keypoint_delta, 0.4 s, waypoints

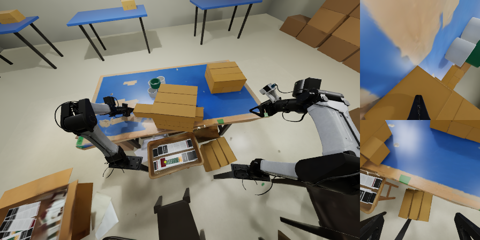R 432 472 366, -34 78 53, 87 5 49, 95. L -410 671 532, 53 62 58, 12 -73 68, 0. Camera 717, -3 85 52, 100 3 0

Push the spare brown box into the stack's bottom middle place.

R499534520473482468444476522 L569503497506502493508501492
